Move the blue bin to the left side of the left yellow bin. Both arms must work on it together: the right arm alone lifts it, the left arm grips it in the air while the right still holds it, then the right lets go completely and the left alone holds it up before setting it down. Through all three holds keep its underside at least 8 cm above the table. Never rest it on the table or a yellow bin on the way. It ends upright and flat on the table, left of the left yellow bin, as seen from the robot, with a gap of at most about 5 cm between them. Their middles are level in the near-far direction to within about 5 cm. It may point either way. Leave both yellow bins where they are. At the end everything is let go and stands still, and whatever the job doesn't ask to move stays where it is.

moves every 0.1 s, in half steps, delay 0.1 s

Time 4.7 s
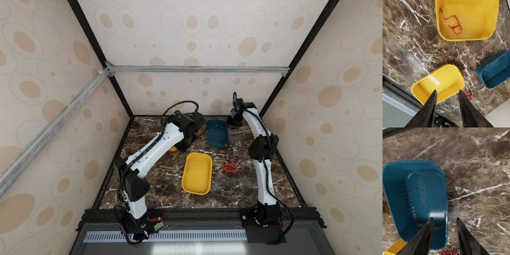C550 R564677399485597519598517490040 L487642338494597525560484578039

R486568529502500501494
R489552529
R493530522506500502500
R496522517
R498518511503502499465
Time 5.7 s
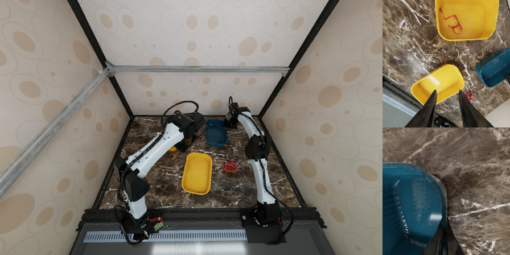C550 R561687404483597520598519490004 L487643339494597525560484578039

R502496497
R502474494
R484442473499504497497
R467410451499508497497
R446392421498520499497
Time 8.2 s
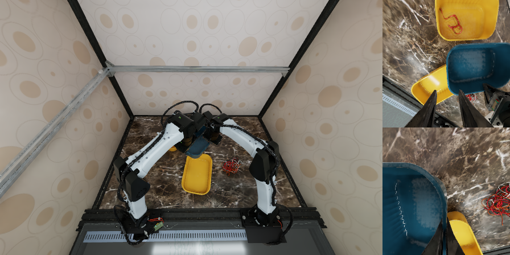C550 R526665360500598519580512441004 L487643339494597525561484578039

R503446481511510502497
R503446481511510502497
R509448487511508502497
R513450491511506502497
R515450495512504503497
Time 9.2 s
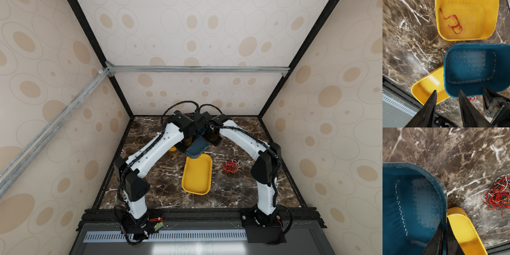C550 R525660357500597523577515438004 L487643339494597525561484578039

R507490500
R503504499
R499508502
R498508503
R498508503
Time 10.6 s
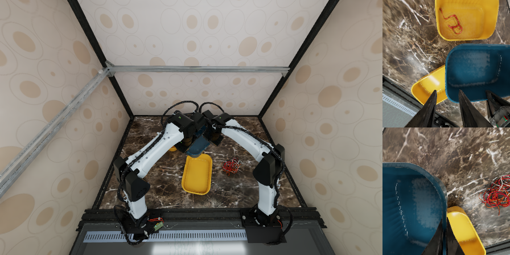C550 R526658357501597524577515437004 L487643339494597525561484578039

hold
L498516506
L496532510499500497500
L496550517499502494500
L498550522502502489500
L503532525505502489500
L508522524508502488489
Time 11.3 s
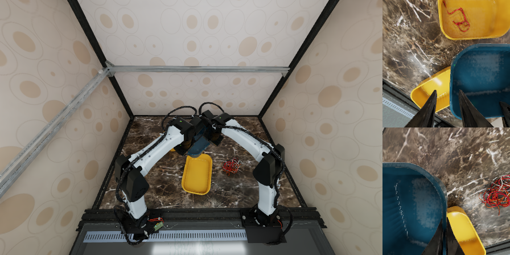C550 R526658357501597524577515437004 L485654339493598520561488578039

L511518524506502490489
L507520519505502492494
L503518518506500494500
L502514515506500494500
L503506514506500494500
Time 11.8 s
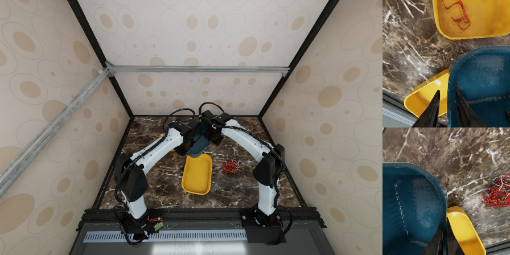C550 R526658357501597524577515437004 L486659341496598521562486577029

L503502514505500496500
L501504513505500496500
L500508512
L498512511
L500504512
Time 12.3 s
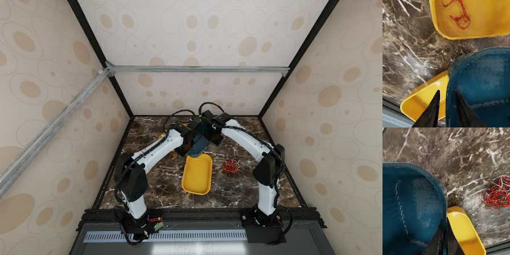C550 R526658357501597524577515437004 L486662342497598522562485577029

L501498510
L501496510
L500496507
L498496506
L498498506
L500498504
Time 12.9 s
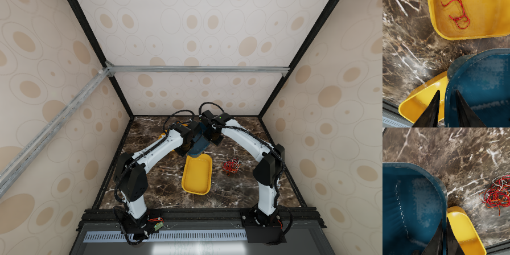C550 R526658357500597524576515437004 L486662343497597523562484577029

hold
hold
hold
hold
L500498500500500500472
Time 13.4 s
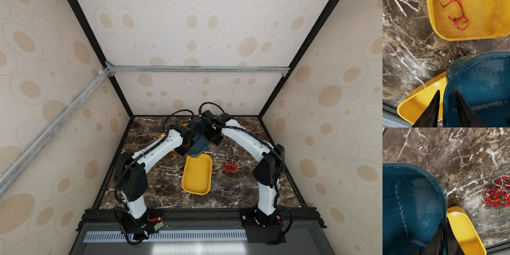C550 R526658357500597524576515437004 L486662343498597523562483577029

L500496500500500500472
L500496500500500500491
hold
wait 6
R498500499500500500520
R498500499500500500520
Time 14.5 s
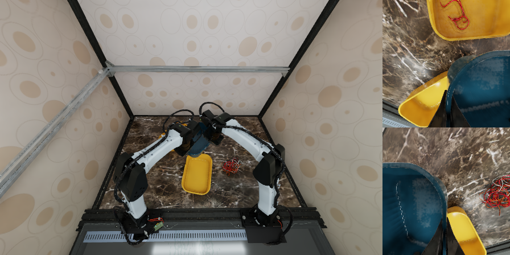C550 R526658357500597524576516437008 L486662343498597523562483577004

R501500498500500500515
L502500504
R506500499 L504500505
R506500499 L502500504
R505480492498500499511 L502500504
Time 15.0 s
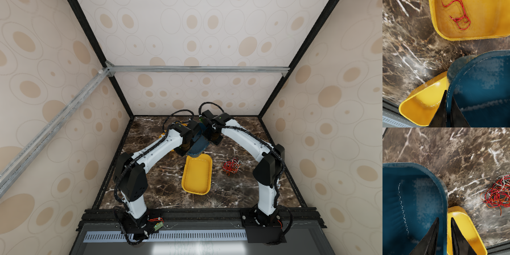C550 R525658357500597525576516438023 L486662343497597522561484577004

R506458487498500499511 L502500504
R508430477500500500506 L502500504
R509416468 L502500504
R512442467
R524450458494500494500 L479500508502496501497
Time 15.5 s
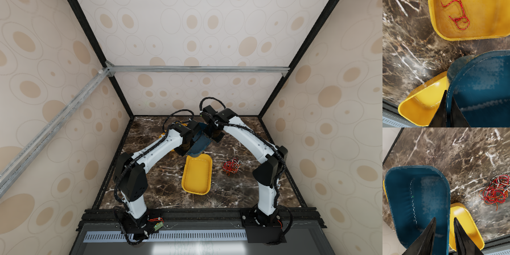C550 R524647356497596528576520439033 L486662343498597523561483577004

R536454454493502493500 L457500511502490501497
R534462462494502494500 L428498516502482501497
R524464473 L410498514501478503497
R516474482 L408498510498480503497
R513484487 L409500508498480503497
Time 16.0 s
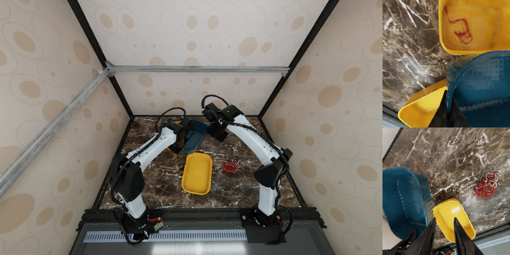C550 R528643351499597524577516438033 L474661348496597524551481584004

R510488492 L409504506497482505497
R508488491 L407506505497482505497
R507488493 L431504501498488503497
R505488496 L432504502498488503497
R502492497 L427506503498486503497
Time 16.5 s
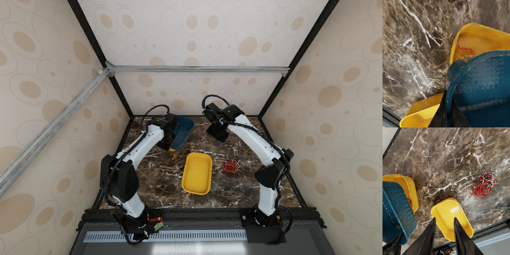C550 R529641350500597524577515438033 L458660351492597523539482590004

R500496500 L415506507498482503497
L430506502498486503497
L432506502498488503497
L431506503498486503497
L417506507498484503497
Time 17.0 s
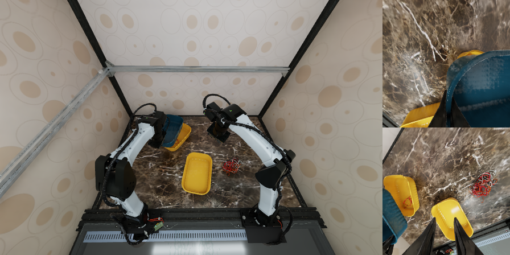C550 R529641350500597525576516437033 L444660354488597522527482595004

L433506505498486503497
L434508507498486503497
L432508513498486503497
L420508518498484503497
L433510516498486503497
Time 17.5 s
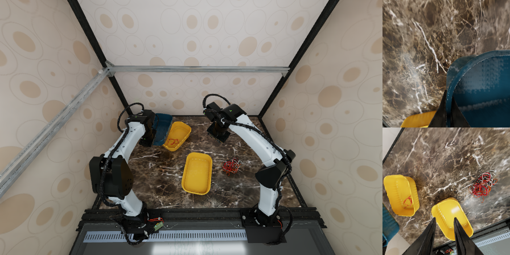C550 R529640350500597525576516438033 L428659356485597521514481597004

L435518516495486504497
L433522516495486504497
L419524522495484504497
L417542518495480504497
L425558516495480504497
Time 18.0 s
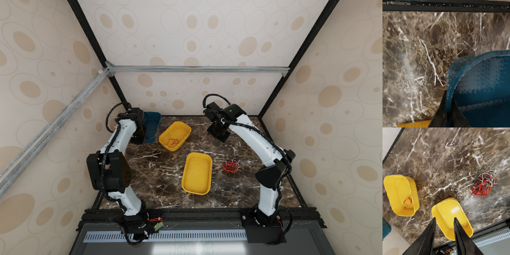C550 R529640350500597525576516438033 L413662359481597518501482598004

L455580511496490502497
L474598507496496502497
L488594500
L493588500
L492580505
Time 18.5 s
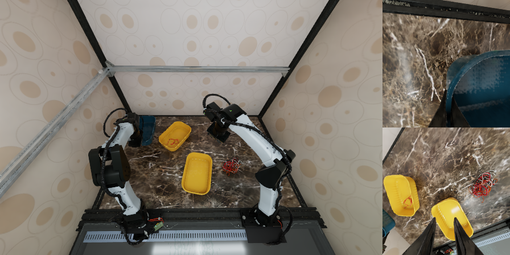C550 R529640350500597525576516438033 L408674360480597517496482598004

L493572503
L493568500
L493558496
L494550494
L495544492494500501497
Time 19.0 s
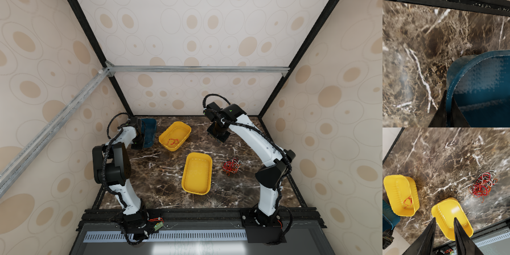C550 R529640350500597525576516438033 L408682361480596519496480598004

L495540490494500501497
L496536488492500502523
L495534485490500501523
L495532485490500501517
L497532482488500500500
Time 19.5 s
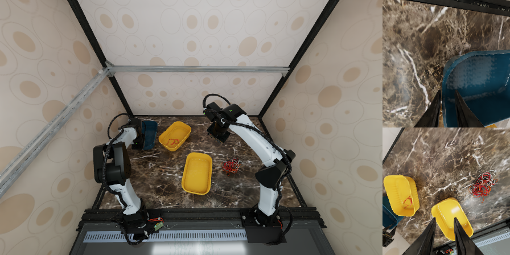C550 R529641350500597525576516438033 L408683363480596521497478598026

L497532479488500500500
L497532479487500501500
L505502474488500500508
L510468473490500501508
L513448475493500500500
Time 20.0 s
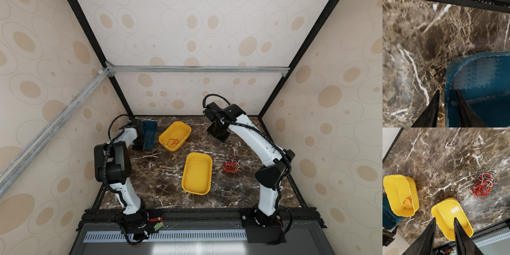C550 R529641350500597524577515437033 L408686361480597516496483598034

L515428481499500502513
L513418487503500502513
L515418488505500503507
L515426491
L515438491
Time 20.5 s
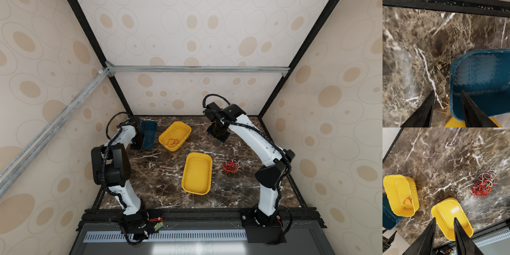C550 R529641350500597524577515437033 L409677358479597515497484599046

L514446490
L513450491
L512448493
L512446493506498502500
L510446495506498502500
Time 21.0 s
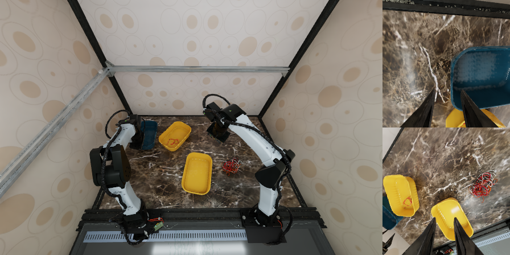C550 R529641350500597524577516438033 L410674357480597513497486599046

L510452495506498502500
L509458496507498500500
L509464496506498502500
L508464498506500502500
L508464498507500500500
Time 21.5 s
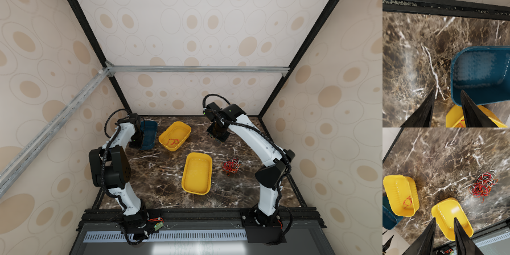C550 R529641350500597525576516438033 L410672357480597512496487599046

L507464500507500500500
L506468502507500500500
L506480502
L504496500
L501506498
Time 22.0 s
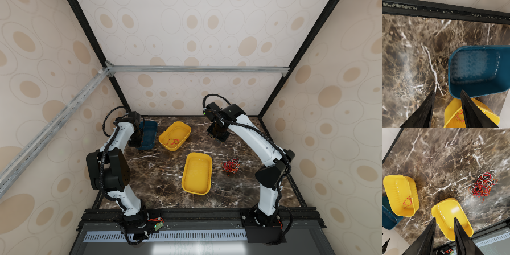C550 R529641350500597525576516438033 L411667357479596516497483598046

L500506500
L500506500
L500506500
L500504500
L500504500
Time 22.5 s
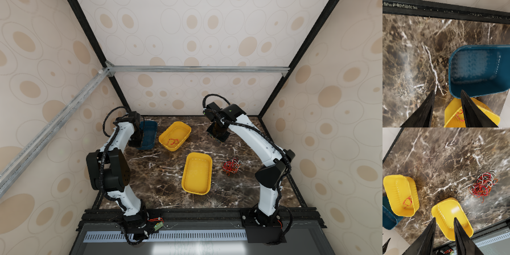C550 R529641350500597525577516438033 L411667357479596516497483598046

L500504500
L500504500
L500504500
L500504500
L500504500
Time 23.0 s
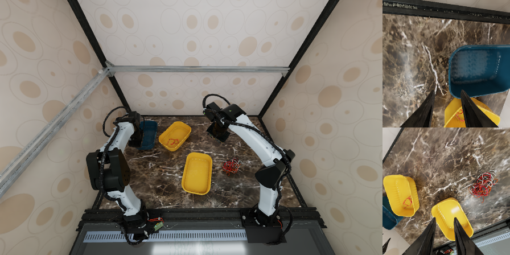C550 R529641350500597525577516438033 L411667357479596516497483598046

L500504500
L502504501
L502504501
L502504501
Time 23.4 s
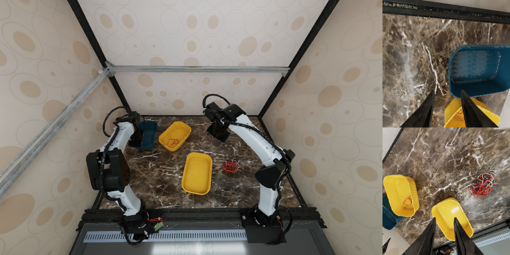C550 R529641350500597525577516438033 L411667357479596516497483598046

L500504500
L500504500
done
